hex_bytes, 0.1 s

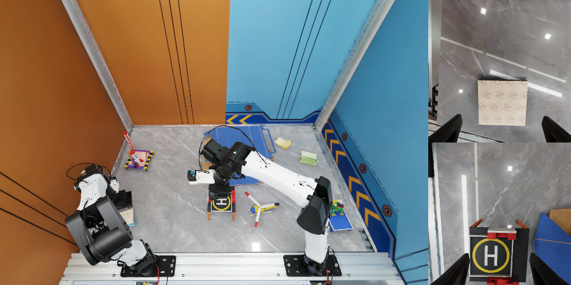R -15 694 359, -34 94 1, -1 -2 100, 72. L -405 805 326, -2 100 -1, 95 2 32, 89. Camera 875, -1 76 65, 100 1 0

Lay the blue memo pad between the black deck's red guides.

80080080080080080039A7F680683A7FC7F67FD084
